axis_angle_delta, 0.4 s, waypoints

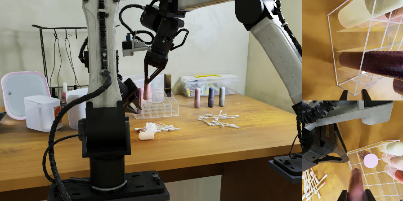R 409 66 131, 14 35 -93, 96 -26 5, 19. L 398 106 38, 41 -61 -68, -7 -76 64, 15. Camera -484 261 292, 94 -22 -25, -22 -97 0

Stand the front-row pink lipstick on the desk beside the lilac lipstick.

right position: 4.0 -13.7 -0.1; rotation: -0.34 0.39 -0.85 9.1; gripper: 1.5
left position: 0.0 0.0 0.0; gripper: 1.4
